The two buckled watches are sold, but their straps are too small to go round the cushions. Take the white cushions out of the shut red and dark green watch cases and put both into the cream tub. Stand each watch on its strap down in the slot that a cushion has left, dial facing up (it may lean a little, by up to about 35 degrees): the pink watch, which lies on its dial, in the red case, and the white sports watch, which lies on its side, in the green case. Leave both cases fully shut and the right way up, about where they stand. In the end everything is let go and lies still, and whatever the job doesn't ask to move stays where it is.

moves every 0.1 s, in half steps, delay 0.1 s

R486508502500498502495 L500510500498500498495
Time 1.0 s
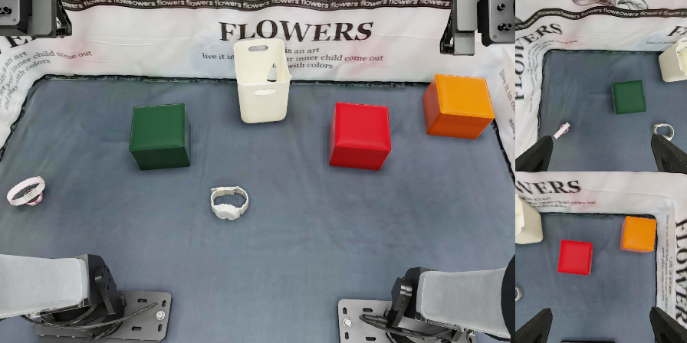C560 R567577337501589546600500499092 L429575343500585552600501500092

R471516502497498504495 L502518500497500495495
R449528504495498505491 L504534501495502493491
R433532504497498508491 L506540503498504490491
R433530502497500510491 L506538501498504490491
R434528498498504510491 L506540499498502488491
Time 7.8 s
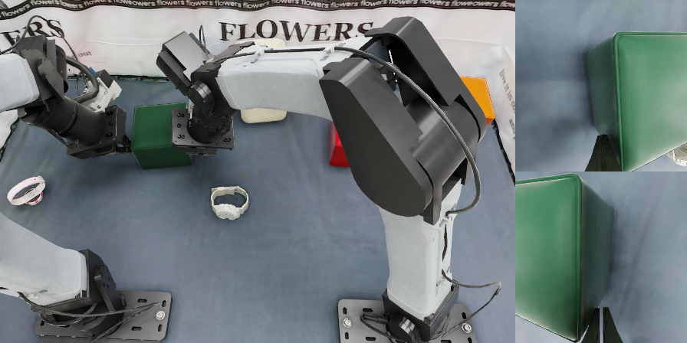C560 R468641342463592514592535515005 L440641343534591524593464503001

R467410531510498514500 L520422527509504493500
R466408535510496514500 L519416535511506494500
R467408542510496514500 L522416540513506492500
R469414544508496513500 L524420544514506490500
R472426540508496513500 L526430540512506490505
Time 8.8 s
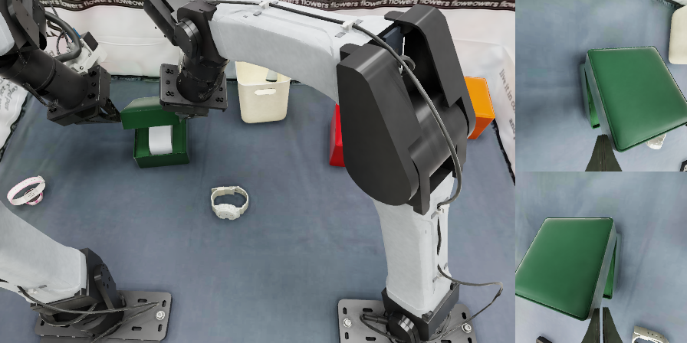C560 R466625350461591514592537516004 L437626348536591521593463504001

R557422511507498507500 L475426504514508498500
R548420516514498512500 L503446494516510502500
R562436505515500510500 L538462474510512502500
R580460496511502508500 L559460460510510502500
R585474497509502505500 L568468452506510501500
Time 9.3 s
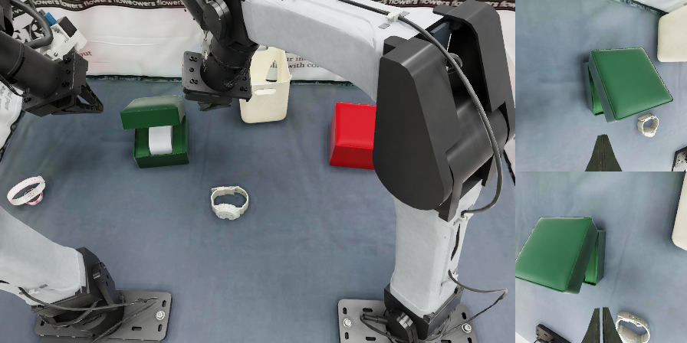C560 R477620350460591514591538515004 L435618347538589524592461500001

R587474497509502505500 L575482463502506500500
R587472497509502505500 L579494476500504500500
R590472496509502505500 L581502484
R565468498511500506500 L554498490500498502500
R563472498512498504500 L554500494
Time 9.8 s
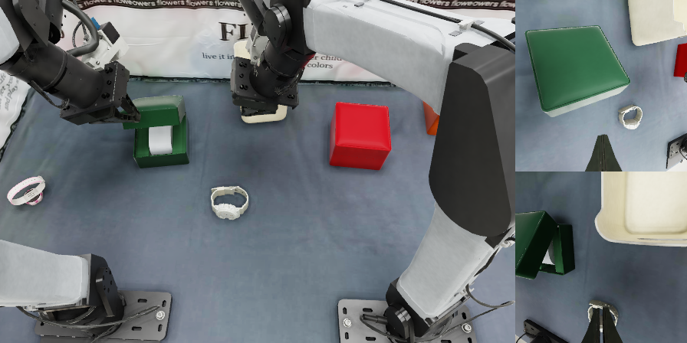C560 R494622349461591515592538510004 L452617341541589521591460492001

R569474496510498503500 L561502501502498502500
R584478495510500503500 L575508499
R569476496510500503500 L555504498
R568476492510498503500 L555506498499496504500
R573480489510498503500 L560508503
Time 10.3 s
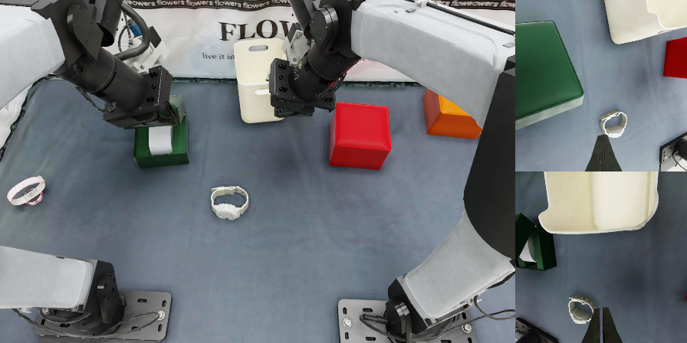C560 R508622349461590517592539507004 L466619341542588520591459490001

R585482487508500503500 L574512503499498504500
R567480488508498501500 L553516500497496506500
R564480490508498501500 L552518502497496506500
R571484489508498503500 L560516505499496506500
R583486486508500503500 L572518505
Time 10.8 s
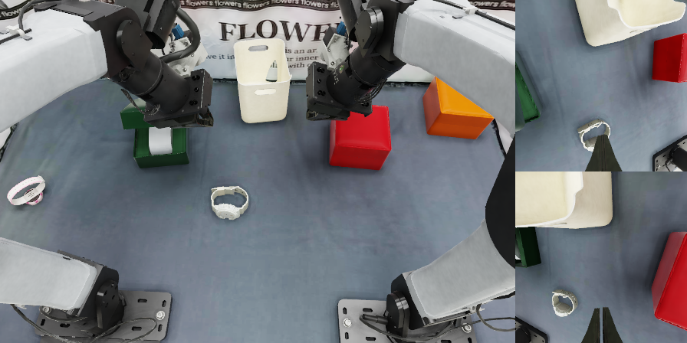C560 R522623347461590518592539504004 L481621342542588520591460487001

R565484488510498502500 L556512507499496504500
R561482487510496502500 L557504513501496504500
R567484486510496502500 L566500520506498503500
R581486486508498501500 L582496523508500501500
R563484487510496502500 L563488524508498501500
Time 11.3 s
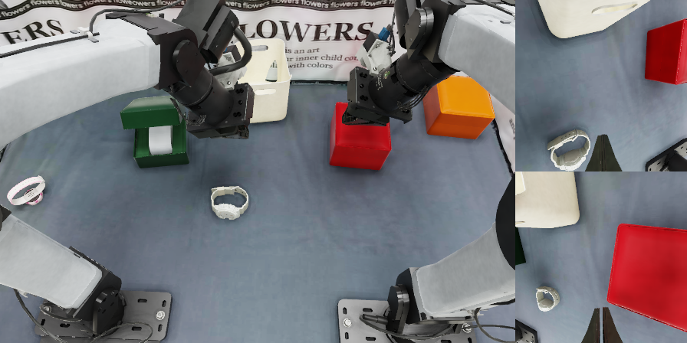C560 R538624346461590520592540500004 L495627340542590515591460485001

R560486489510496500500 L565488524508496501500
R565490488510496502500 L573488527510498500500
R577492486508498501500 L587492526510500500500
R561492487508496501500 L567490523508498499500
R552506490506494499500 L567492524508498499500
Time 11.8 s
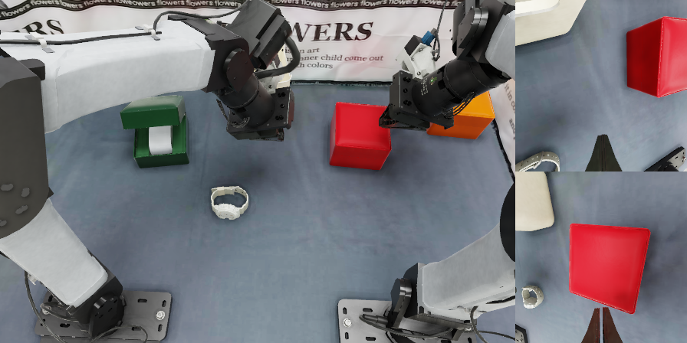C560 R553624344462589523592540498004 L510631341541590513590461483001

R548518493506496501500 L571492525510498500500
R550528490 L577494524510500500500
R540524490 L564492520508500499500
R525526496 L547496523508498499500
R514528498504496501500 L539500524510498500500
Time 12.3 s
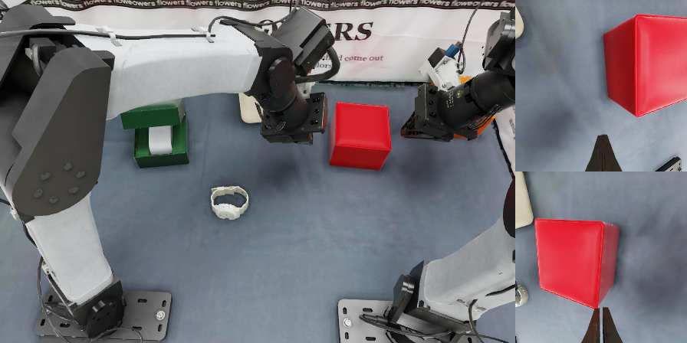C560 R562629343462589524592540497004 L522634342541590512590461481001

R509528495 L533502519510498500500
R509524493 L530500517508498499500
R509518495 L528496518508498499500
R509512497 L524492518508498499500
R505510497 L521490519510498498500
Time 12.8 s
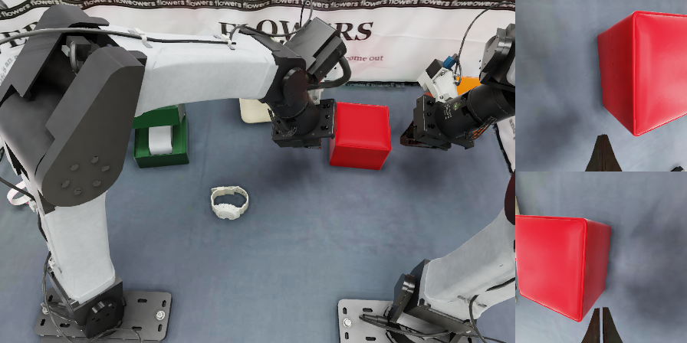C560 R564635343462589523592540498004 L526639343541591512591462482001

R504510499 L520492517510500498500
R502514498 L516496517508500499500
R502512498 L510502512506500501500
R501506496 L510498512508500501500
L509494509508500501500
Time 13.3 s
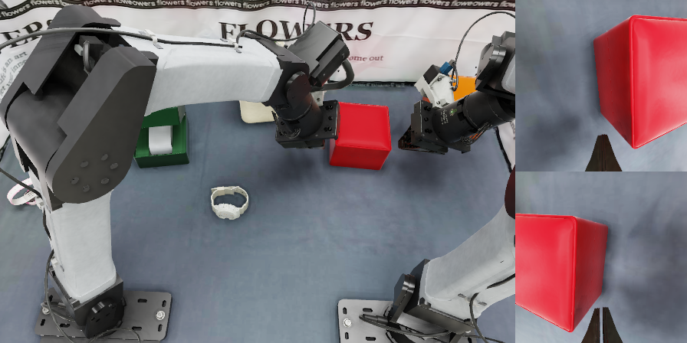C560 R564638343462589523592540499004 L528640344542590514590461481001

R502496498 L507494507506500501500
R502496498 L505494507506498501500
R502496498 L505494509506498501500
R502496498 L503494507506498503500
R502496500 L503496507
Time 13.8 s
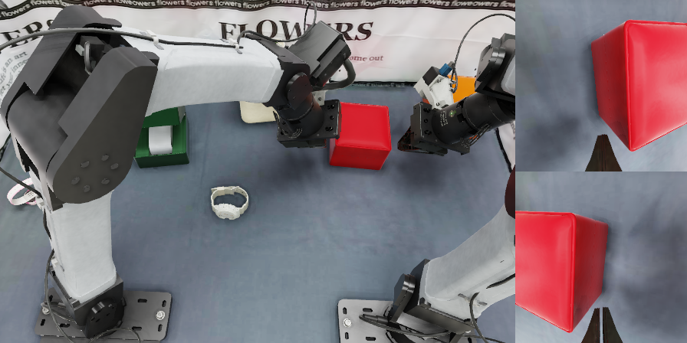C560 R564638342461589523592540499004 L528640344542589515590461481001

R502496500 L503494507
L503494507
L503494505
L505494505
L504494503
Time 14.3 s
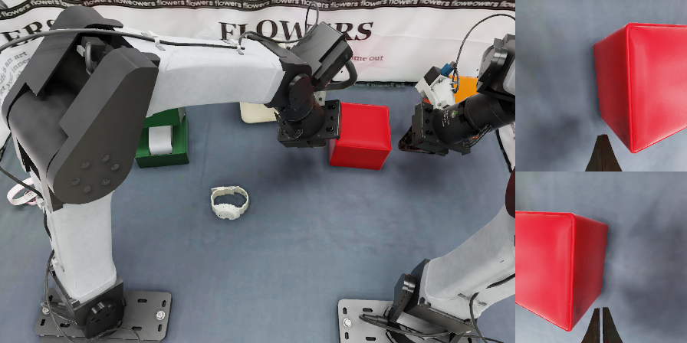C560 R564638342461589524591540499004 L528640345541590517591462481001

L504496501
hold
hold
hold
hold
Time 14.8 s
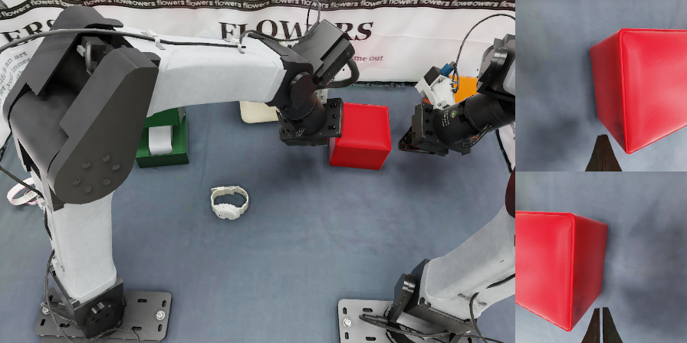C560 R564638342461589524591540499004 L529639345541589517590462480001

hold
R484500500 L508502501
R468502499 L516504502
R455502501 L522504501
R446500506 L523504497
R459500504 L517502497
R467500501 L517500497
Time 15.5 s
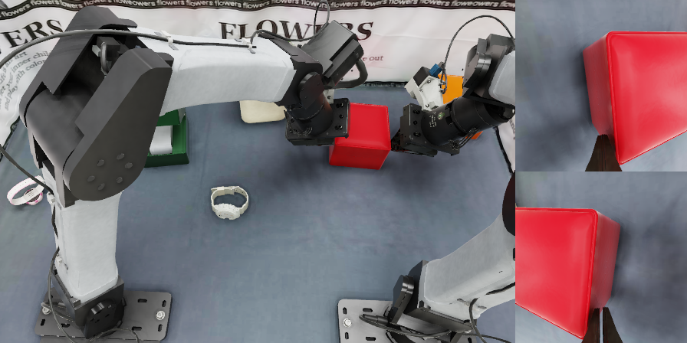C560 R560639343463589525592538500004 L531640346540590518591463481001

R469490501497502506500 L517488497
R469480503499500508500 L517478497499504496500
R471464508499498508500 L520460501499506494500
R476448514501498508500 L521446505499506492500
R479436529505496507500 L526434514502506488500
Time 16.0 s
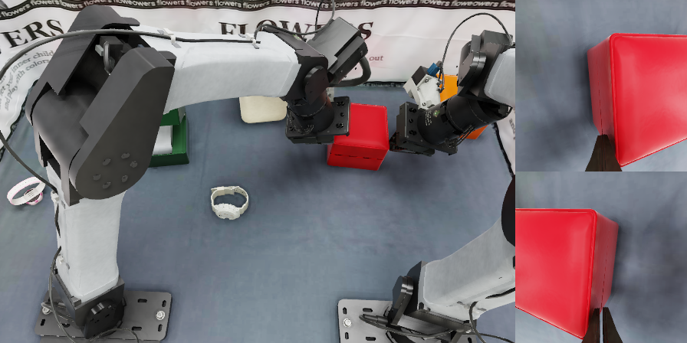C560 R559637342465591524593537496004 L531638346536592517593467483001

R480430537507496505500 L527432520502506486500
R477430541509496507500 L525434524502506486500
R477434543507496507500 L524438526500506488500
R476444541505496509500 L523448524500508490500
R476454541503494509500 L523456522500508490500
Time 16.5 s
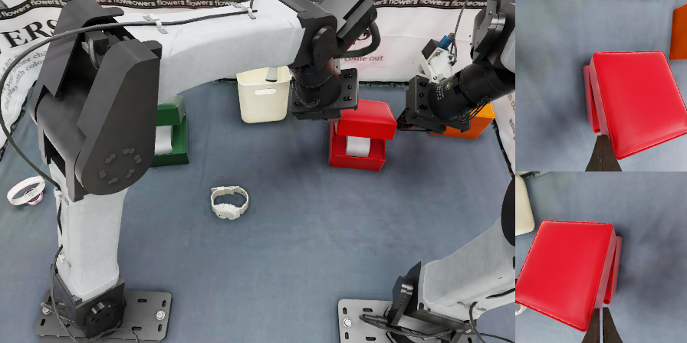C560 R560626346466591526593536496004 L532628351536591519593467483001

R500474528500494510500 L502472512500508490500
R526488516500496510500 L485482506498508490500
R536492487502496510500 L465486476498508490500
R542494462503496507500 L444488455499506492500
R527496468504492503500 L448482458501504494500
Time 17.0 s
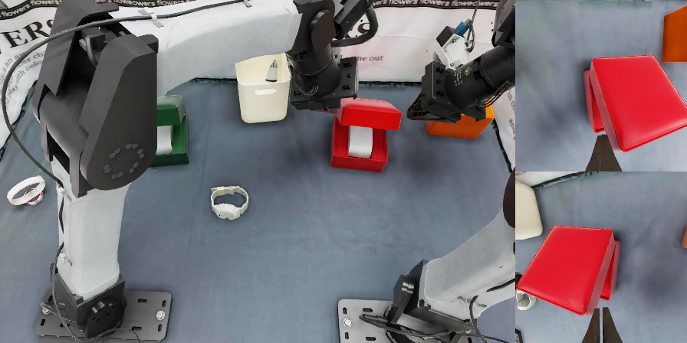C560 R564622347463589525592539495004 L530626351538591517592465482001

R506498477507492497540 L456478471507502495540
R488500486509494495540 L456488481510498498540
R480506483511500492524 L431504473512494504527
R478510483514504488507 L415506471517490509510
R477510478512506488500 L411504472521486509500
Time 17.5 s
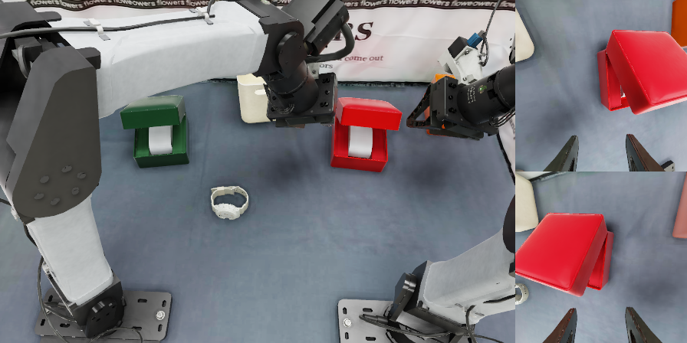C560 R566623341465588531593538499048 L522626344538590519592465481047

R477514476510508487500 L409504476524484512500
R478518474510510485500 L405510473524484514500
R478520470511510483500 L401514471522482514500
R485516477506510487500 L424510480519486511500
R487516482506512487500 L426510481519486511500
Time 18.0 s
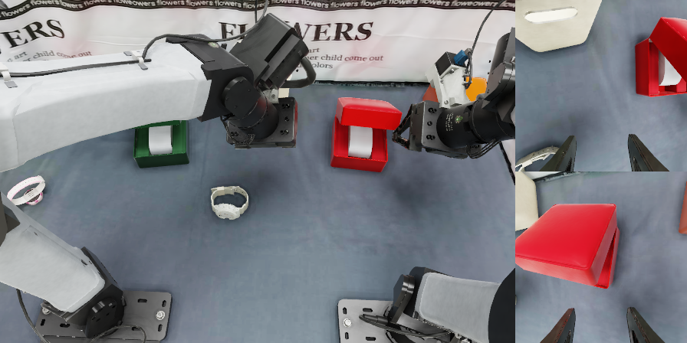C560 R560625336473586543596530501050 L505627339529589534595474485049

R484520483508512485500 L420514480521484511500
R481522477511514483500 L405520471522482514500
R491516482506514487500 L428512481519486511500
R491518491506516487500 L427514491519486511500
R488522498508516485500 L417520497521486511500
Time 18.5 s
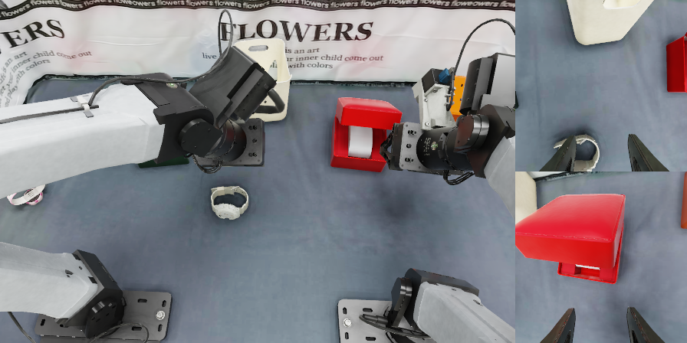C560 R556627332481583552598521500050 L492629335521586546598482490049

R484526496511516483500 L400524495522484516500
R494520497506516487500 L419518498516486513500
R497520504508518485500 L418518506518486515500
R494520513511518483500 L411522511520486515500
R488524512513520482500 L395526510520486517500
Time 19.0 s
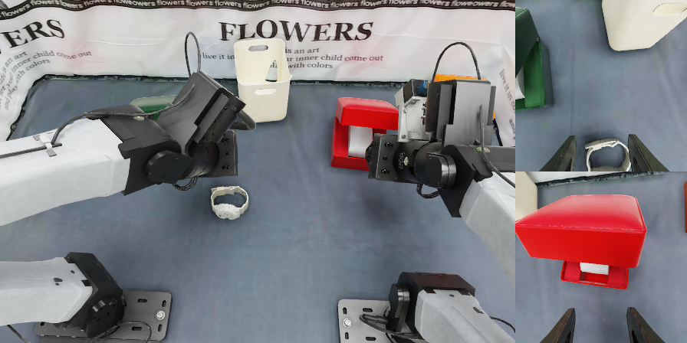C560 R550631333489579561599514500050 L479632335512581557599487497049

R499520508508520485500 L416520505516490517500
R505518507506522487500 L425520503514492516500
R506512511508520487500 L429522501514492516500
R500512512508516487500 L427524501512492516500
R503518509504516488500 L436522498510492514500
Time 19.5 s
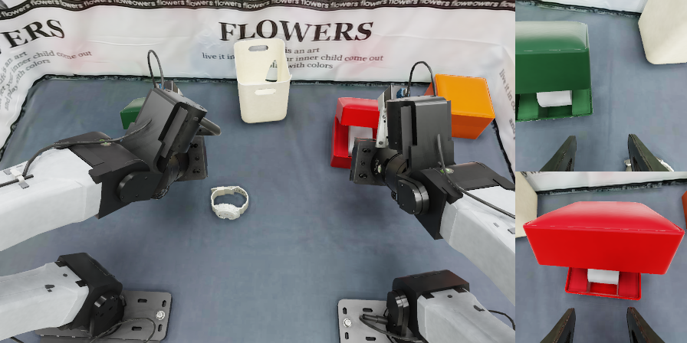C560 R546633335497573568600508497050 L465634337503575566600493504049

R505518505504514488500 L446520498508494513500
R508514503502514490500 L454518495506496511500
R508512503502512490500 L460518494504496511500
R507510505501512492500 L462516494505496509500
R506510503501510492500 L464516495505496509500
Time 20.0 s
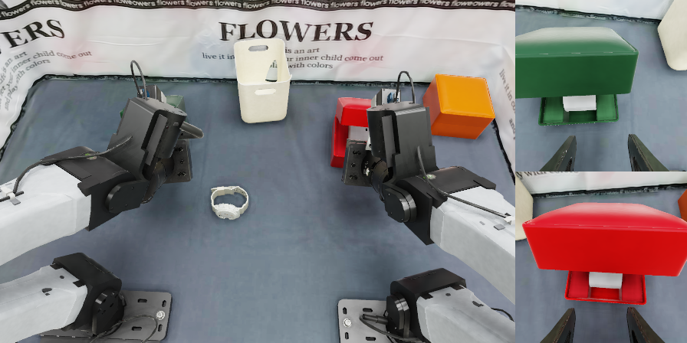C560 R545635336502571570600504493050 L458636338497571570600497507049

R504510503501510492500 L464518495505496509500
R504510503503508492500 L465518493503496509500
R506510503501508492500 L469518491503498507500
R508510501499508494500 L475514492503498507500
R506508501499508496500 L481514491
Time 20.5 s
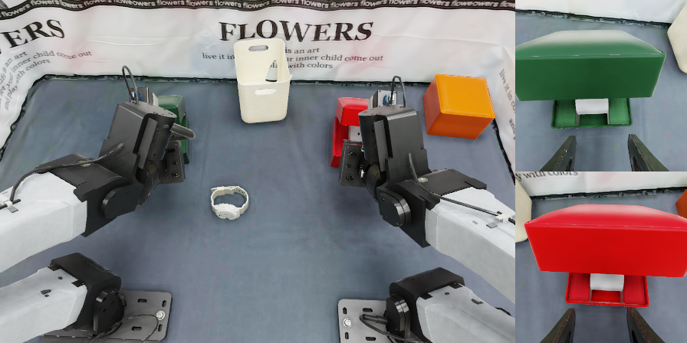C560 R544636337504570572600502492050 L455636339494569572600499509049

R506504501501508496500 L483516491
R506506501499506496500 L483516491
R506506501499506496500 L483516491
R504504501501506496500 L487512492
L492504497
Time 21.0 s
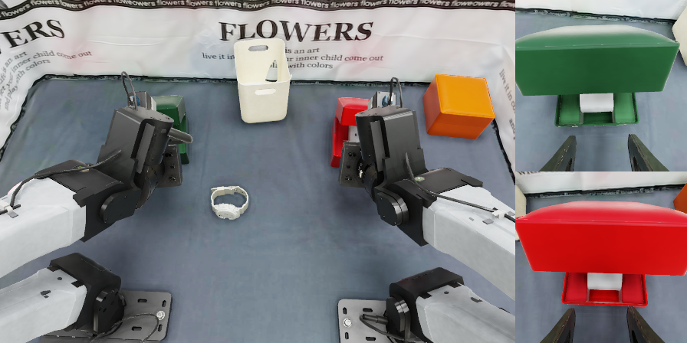C560 R545637337506570571600501490050 L453638338493569572600501509049

L496500499
R504502499
hold
hold
hold
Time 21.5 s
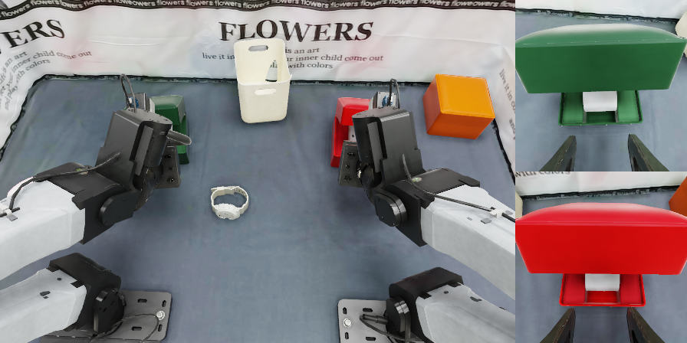C560 R545637337509569572599500488050 L453638338492569572600501509049

hold
R501502508 L499502506
R502504516 L496504514
R505504531498502500500 L496510528498498500500
R507500544 L496518538
R508478556 L499510544494502499500
R502450567 L503492549494504499500
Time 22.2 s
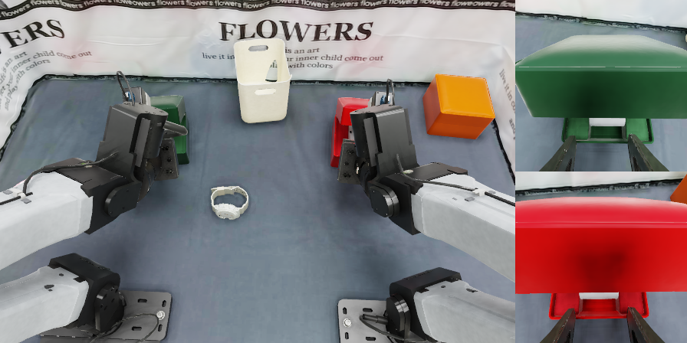C560 R547640340511571569599499486050 L450640342489568572599502514049

R499434573506496503500 L511458560501506496500
R499432573504496503500 L516436567505506495500
R501440575504496503500 L514434567505506495500
R504442580506494503500 L510440566503506494500
R503454575504494503500 L509446572501506496500
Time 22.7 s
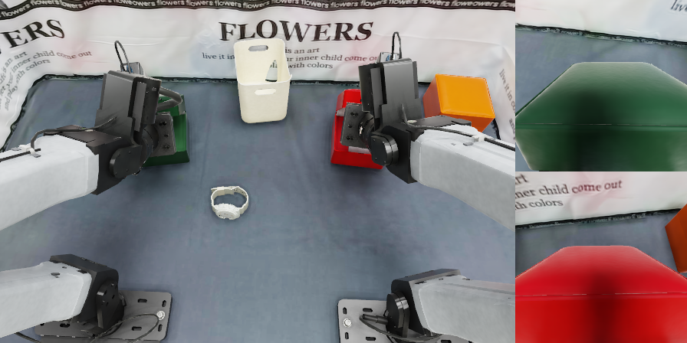C560 R548631353512570570599499484050 L448635352487569571599503515049

R504462569502494502500 L509452576501508496500
R502472555502494502500 L509462572501508496500
R500476542502494502500 L510470566501508496500
R498480528502494500500 L512478550501508496500
R497480520504494501500 L512480538501506496500
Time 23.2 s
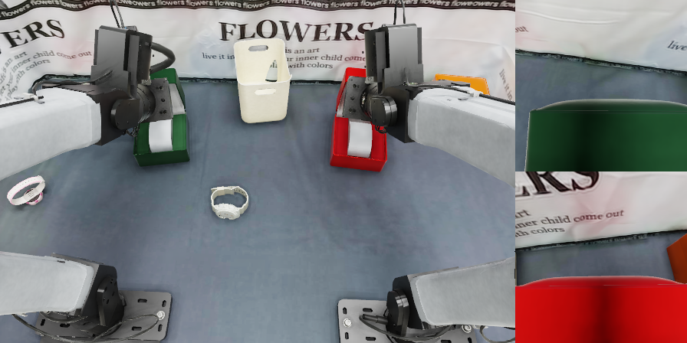C560 R549628363511571570599500485050 L447629364488569571599503514049

R496480501 L514482526503506496500
R494478487 L515482523503506494500
R490476458 L515482506503506494500
R488476431 L517480495503504494500
R489478442 L517480493503504496500
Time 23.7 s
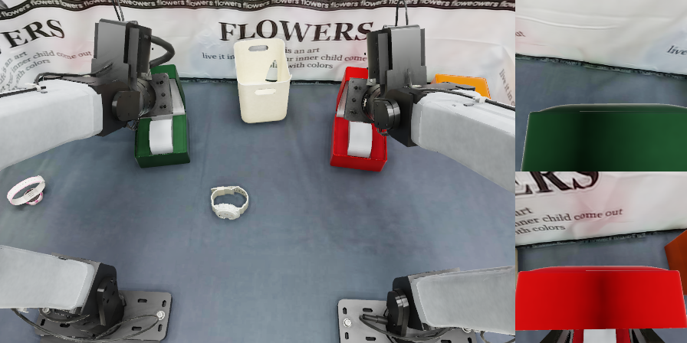C560 R549627359511571570599499486050 L447629366488570571599503514049

R491494456504500503511 L520480465503504496500
R494514461502502502511 L520486436
R495520467500502502505 L520490438
R500534488 L516506452501500496510
R501546506506502501500 L513528457499500496510
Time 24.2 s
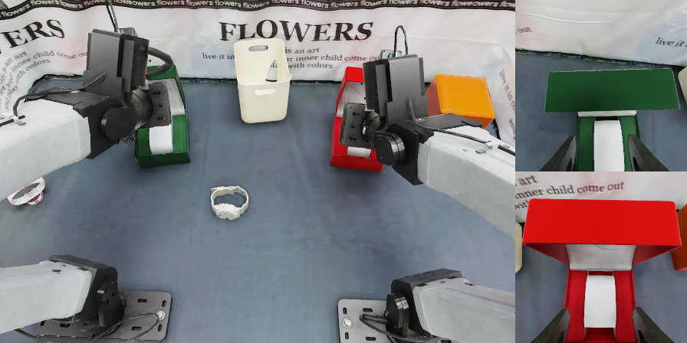C560 R547630350510571570599500487060 L448625358490568572599502512052

R502544502 L511530465496500497505
R503548494494500499500 L512532488
R502532502 L512534504
R502532502 L510548502
R502528498 L509548497494500499500
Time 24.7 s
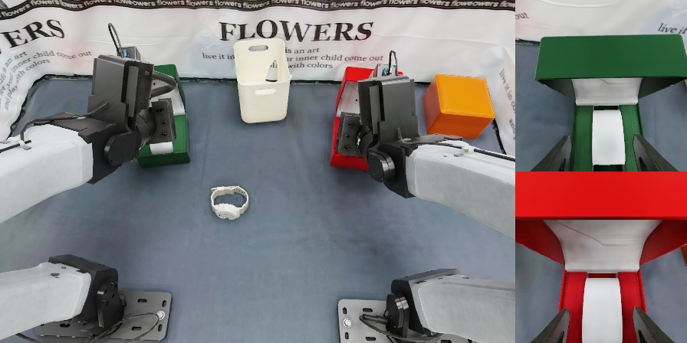C560 R547637351510569572599501486060 L449631354490567573599501513059

R500520498 L509540497
R500512500 L508532499
R500512500 L509532497
R500510500 L509530497
R502510498 L509528497
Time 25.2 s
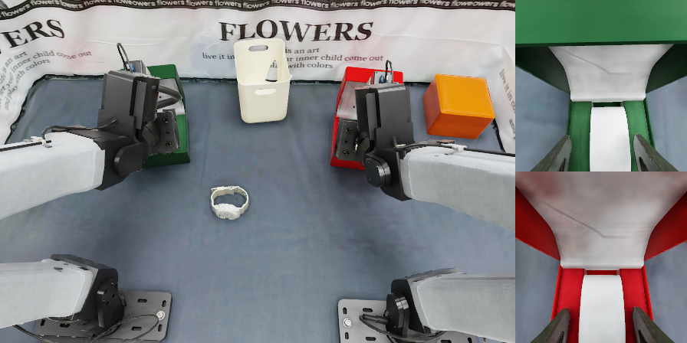C560 R547640351510569572599500486060 L449638354489568573599502513059

R502508500 L509522497
R500506500 L507522497
R500504500 L508522499
L509522497
L509518495
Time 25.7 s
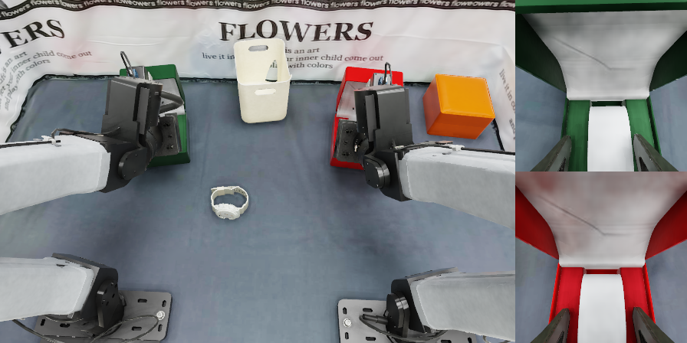C560 R547641351510569572599500486060 L449641355489568573599502513059

L509510497
L509508497
L509508497
L509508497
L506506499
L506504499
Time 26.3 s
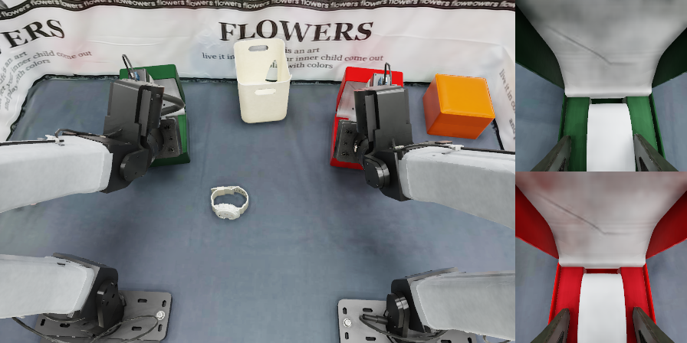C560 R547641351510569571599500486060 L449642354489569572599502513059

L504502499
L504500501
hold
hold
R502502502500502500495 L506502501500500498495
R503506505500502500495 L510504502500498498495
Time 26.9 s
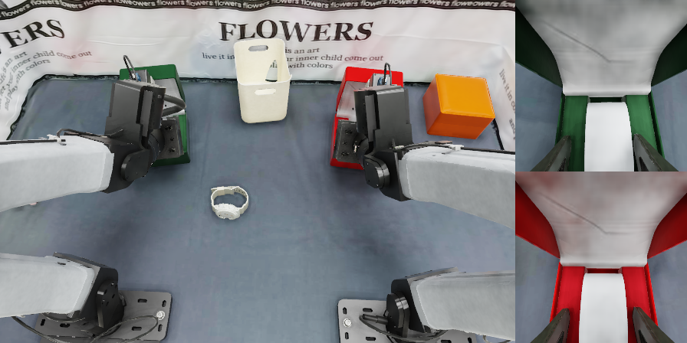C560 R547642351509570571599501487059 L449642354490569572599501513058

R503504505500502500491 L508504503500498500491
R504500503500502498491 L502500502500498500491
R504498503500502498491 L497496504502498500491
R504498503500502498491 L497498504500498500491
R506498503500502498491 L497498504500498500491
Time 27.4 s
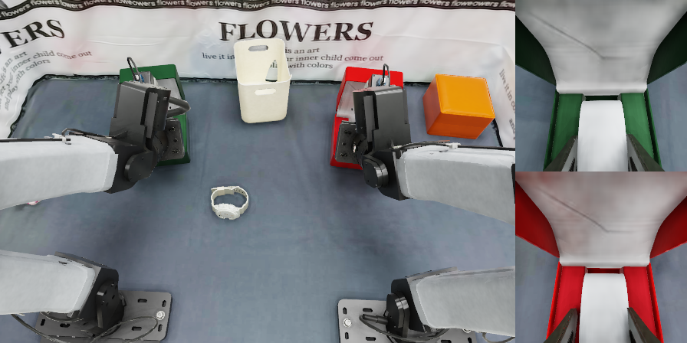C560 R547642351509570571599501487044 L451643354490569571599501513043

R504498503500502500491 L497496504500498500491
R504492503500502500491 L499492504500500500491
R504488503500502500491 L500486502500500500491
R502474500500502500495 L500474502500500500495
R502460500502502500495 L500460502502500500495
